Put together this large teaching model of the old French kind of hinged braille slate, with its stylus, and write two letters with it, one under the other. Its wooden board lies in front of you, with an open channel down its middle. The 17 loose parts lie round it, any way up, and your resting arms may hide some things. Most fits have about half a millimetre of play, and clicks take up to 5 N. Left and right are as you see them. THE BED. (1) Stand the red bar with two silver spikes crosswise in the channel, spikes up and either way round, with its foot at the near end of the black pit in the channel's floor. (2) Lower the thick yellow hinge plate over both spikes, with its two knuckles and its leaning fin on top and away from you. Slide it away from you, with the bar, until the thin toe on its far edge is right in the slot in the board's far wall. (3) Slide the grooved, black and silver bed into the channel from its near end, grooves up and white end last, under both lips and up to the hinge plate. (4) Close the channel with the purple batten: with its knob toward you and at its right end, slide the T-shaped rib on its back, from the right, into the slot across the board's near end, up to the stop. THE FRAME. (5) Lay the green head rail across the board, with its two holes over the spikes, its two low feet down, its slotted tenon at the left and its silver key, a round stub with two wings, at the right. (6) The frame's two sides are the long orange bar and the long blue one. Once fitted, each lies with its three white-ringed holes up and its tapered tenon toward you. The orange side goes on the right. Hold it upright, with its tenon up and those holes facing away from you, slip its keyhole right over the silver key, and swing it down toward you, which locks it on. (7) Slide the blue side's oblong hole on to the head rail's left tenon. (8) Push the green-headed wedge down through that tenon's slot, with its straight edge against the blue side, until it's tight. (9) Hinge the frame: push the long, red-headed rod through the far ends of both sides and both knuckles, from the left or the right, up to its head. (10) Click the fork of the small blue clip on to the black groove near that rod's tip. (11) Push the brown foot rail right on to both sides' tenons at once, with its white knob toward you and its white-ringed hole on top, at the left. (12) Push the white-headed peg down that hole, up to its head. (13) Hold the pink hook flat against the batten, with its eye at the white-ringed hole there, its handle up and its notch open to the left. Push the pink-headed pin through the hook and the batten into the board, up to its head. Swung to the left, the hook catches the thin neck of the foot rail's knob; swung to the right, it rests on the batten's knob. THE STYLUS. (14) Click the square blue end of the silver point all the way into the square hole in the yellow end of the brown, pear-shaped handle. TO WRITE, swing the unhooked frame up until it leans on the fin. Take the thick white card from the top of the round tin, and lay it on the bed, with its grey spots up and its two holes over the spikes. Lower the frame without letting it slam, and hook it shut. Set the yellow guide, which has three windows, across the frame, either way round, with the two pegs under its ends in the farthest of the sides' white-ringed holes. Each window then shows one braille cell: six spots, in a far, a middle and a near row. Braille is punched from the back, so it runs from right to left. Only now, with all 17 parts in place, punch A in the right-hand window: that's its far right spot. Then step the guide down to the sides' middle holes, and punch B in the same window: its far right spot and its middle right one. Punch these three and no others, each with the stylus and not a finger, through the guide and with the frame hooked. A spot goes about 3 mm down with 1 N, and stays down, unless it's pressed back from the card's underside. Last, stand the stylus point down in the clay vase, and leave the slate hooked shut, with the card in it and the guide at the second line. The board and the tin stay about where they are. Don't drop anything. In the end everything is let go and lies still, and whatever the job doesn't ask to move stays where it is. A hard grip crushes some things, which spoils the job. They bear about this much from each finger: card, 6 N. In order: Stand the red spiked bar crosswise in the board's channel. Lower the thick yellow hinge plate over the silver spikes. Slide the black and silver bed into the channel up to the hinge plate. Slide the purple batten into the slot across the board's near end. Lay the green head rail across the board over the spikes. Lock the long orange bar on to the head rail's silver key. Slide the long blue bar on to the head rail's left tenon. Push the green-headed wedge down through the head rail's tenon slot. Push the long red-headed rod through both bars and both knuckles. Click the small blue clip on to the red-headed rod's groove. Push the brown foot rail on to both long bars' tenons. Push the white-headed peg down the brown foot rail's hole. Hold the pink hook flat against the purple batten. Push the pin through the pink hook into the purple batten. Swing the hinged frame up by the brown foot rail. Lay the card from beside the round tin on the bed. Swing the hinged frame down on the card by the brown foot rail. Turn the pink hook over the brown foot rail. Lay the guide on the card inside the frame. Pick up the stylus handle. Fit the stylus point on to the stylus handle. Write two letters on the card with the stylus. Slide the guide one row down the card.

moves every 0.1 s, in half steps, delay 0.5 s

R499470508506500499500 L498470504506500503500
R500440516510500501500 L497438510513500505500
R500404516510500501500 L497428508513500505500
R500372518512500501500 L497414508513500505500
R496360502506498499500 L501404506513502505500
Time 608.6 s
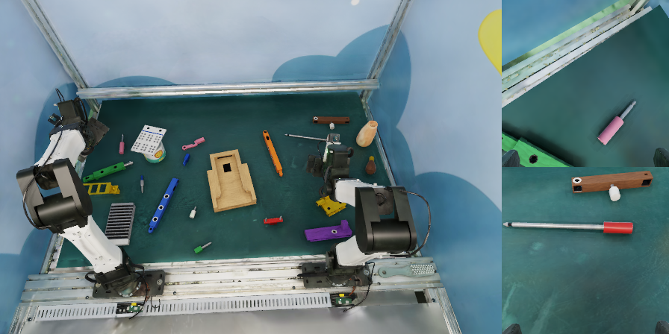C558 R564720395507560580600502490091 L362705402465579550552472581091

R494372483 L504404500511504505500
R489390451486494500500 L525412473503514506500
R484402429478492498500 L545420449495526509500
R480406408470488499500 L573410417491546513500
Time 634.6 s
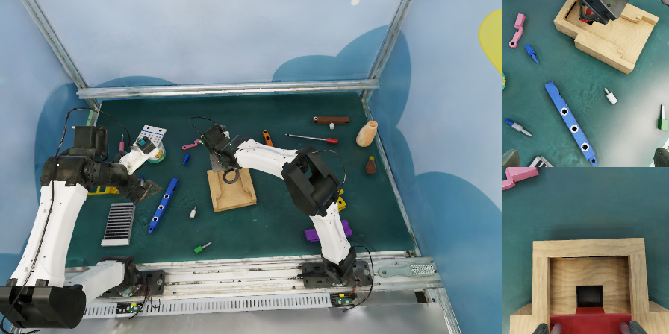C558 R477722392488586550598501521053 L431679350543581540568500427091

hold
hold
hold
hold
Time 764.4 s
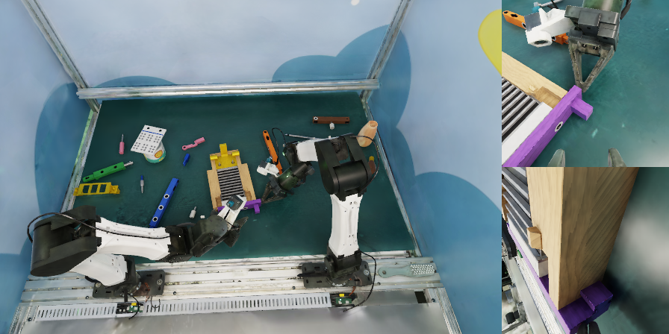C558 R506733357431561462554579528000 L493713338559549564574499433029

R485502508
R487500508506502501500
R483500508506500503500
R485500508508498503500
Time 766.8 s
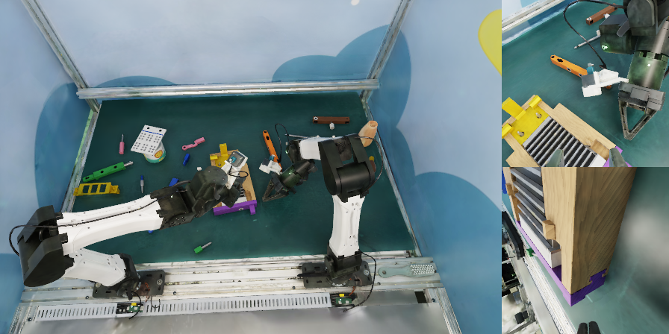C558 R508730357430560461555580523000 L490684360546552572578514439031

R512502517506500497500 L337536554455524549500
R512502517506500497500 L333540537452526540505
R512502517506500497500 L332542525451526530505
R512502517506500497500 L332544509452528519500
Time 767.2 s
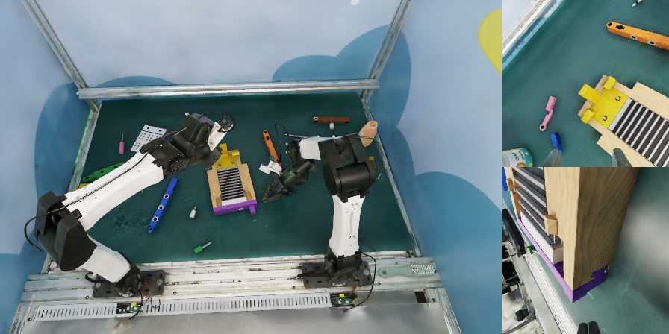C558 R508729356430559460555580523000 L468682384521571567570537439035

R512502515506500495500 L333546497451528511500
R509504507 L335552482454528501500
R506506501 L340556472457528495500
R506506499 L346566457460526486500
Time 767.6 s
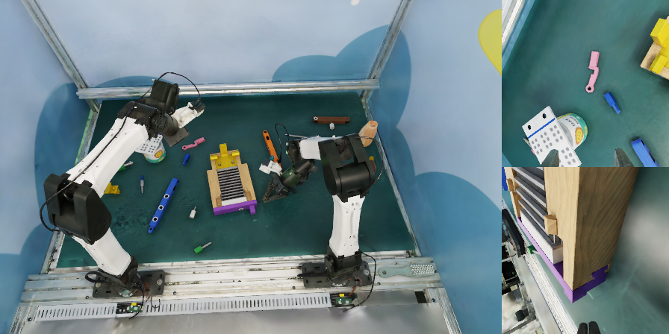C558 R508729357430559461555580523000 L440685398504585553559540430038

R506506499 L354570452466526482500
R506506499 L367590442471524475500
R504504500 L378606437475522471500
R504506500 L407616440481520470500
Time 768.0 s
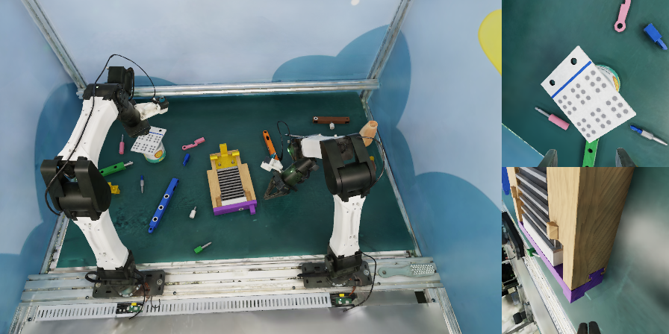C558 R509729359429560462555580525000 L408691403500594535553529420039

R504504500 L432622447487518471500
R504504500 L473604459489516475500
R504504500 L497582470494514479500
R504502500 L512546481496510484500
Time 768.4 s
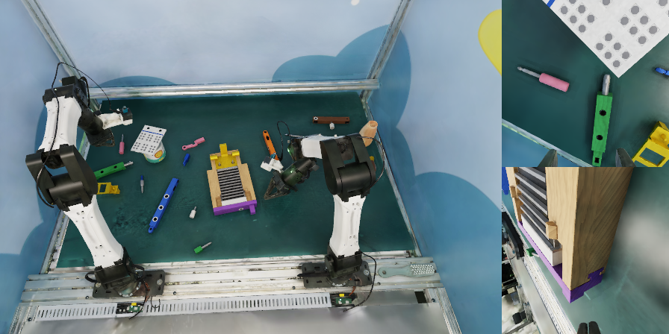C558 R509729359430560462555580525000 L379703398507598520550514415039

R504502500 L518524484496506486500
L518514484496504486500
L518512482494502487500
L520512478492500485500
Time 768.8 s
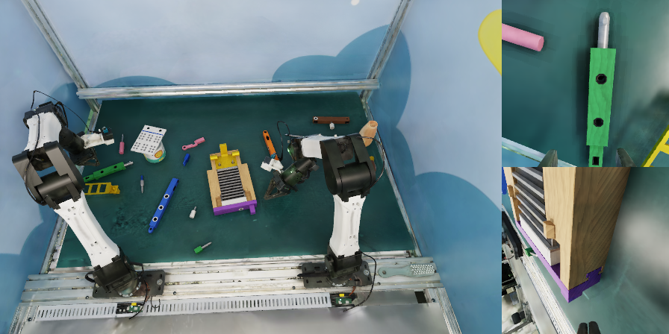C558 R510729359430561462556579525000 L365721391516598513547504412039

L520510478490500485500
L519510476490500485500
L519510476490500485500
L519510476490500485500
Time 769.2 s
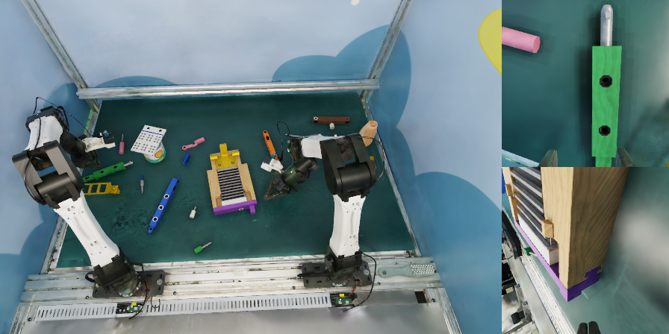C558 R510729358431561462556579525000 L364724392517597515544506410039

L519510476490500485500
L519510476490500485500
L516510478490498487500
L512510483493498491500
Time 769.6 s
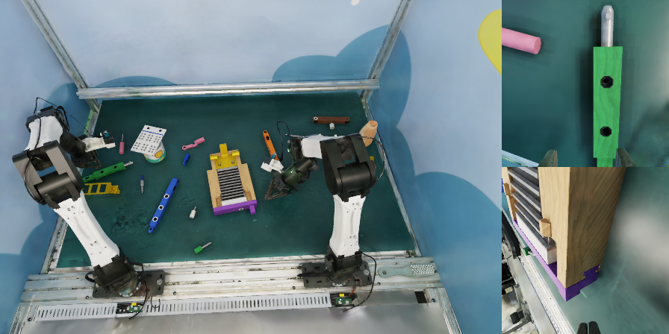C558 R510730358431562462557579525000 L364724392517597515543506410039

L509506487495500494500
L507502491
L505502491
L505502493
L505502493
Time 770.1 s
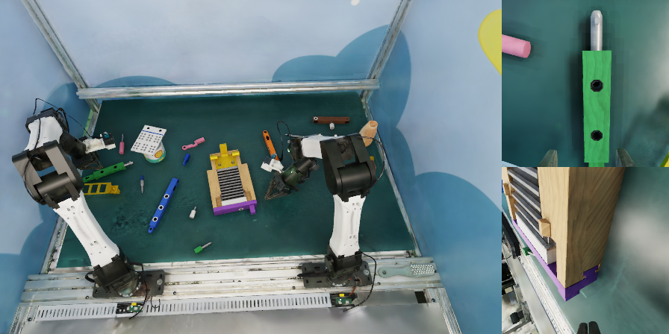C558 R510730358431562462557579525000 L366724391521597513543503410039

L505502493
L505502493
L505502493
L505502493
L503502494
L504502496
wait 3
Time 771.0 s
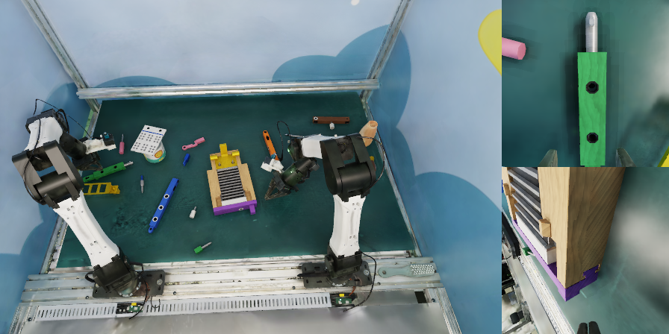C558 R510730358431562462557579525000 L366725390522597512543501410039

L502506498
L502512498
L504524500
L502532504
L499526508
L500524514
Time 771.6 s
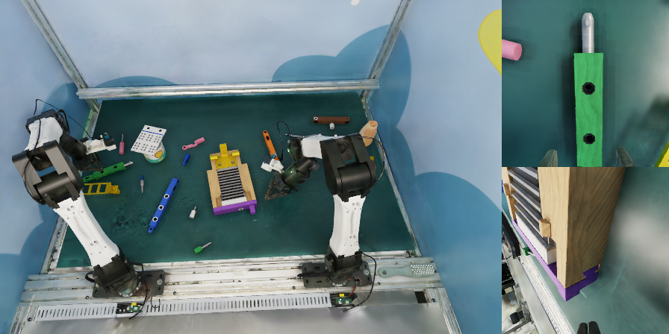C558 R510730358431562462557579525000 L367725390523597511543500410039

L500522516
L502522514
L502522514
L502522514
